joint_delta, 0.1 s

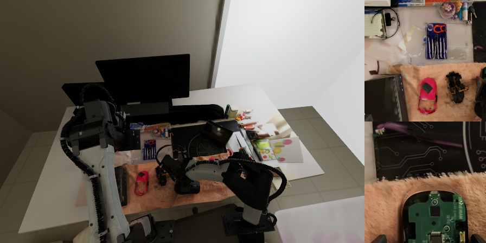R joints 56 105 58 -27 25 57, 265 48 13, 49 -4 -87, -8 -100 0, 72. L joints 13 77 98 -84 6 12, 270 257 299, 46 0 -89, 0 -100 0, 94. Camera -49 63 804, 62 -4 -79, -9 -100 -2

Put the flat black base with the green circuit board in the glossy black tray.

R494504493508497485499
